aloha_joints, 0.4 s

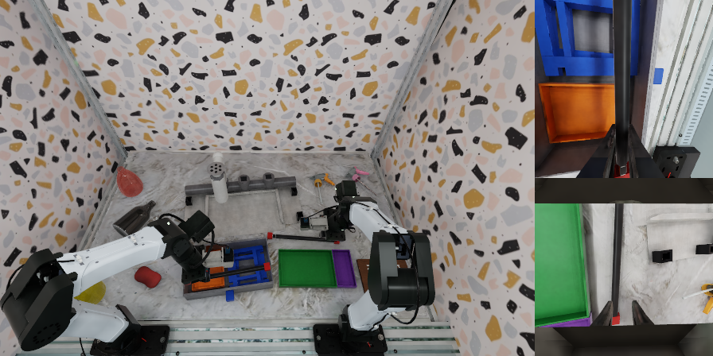R joints -1 91 55 -41 -16 -91, 311 -264 63, 22 27 -94, 97 -1 22, 27. L joints -41 82 49 -52 16 37, 153 109 79, -11 -27 -96, -97 -17 16, 14. Camera -128 -58 873, 64 -2 -77, -1 -100 1
[-0.707, 1.432, 0.864, -0.915, 0.285, 0.653, 0.15, -0.020, 1.594, 0.960, -0.719, -0.280, -1.586, 0.30]

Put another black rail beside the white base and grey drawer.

[-0.706, 1.427, 0.863, -0.921, 0.305, 0.654, 0.00, -0.020, 1.594, 0.960, -0.719, -0.280, -1.586, 0.31]
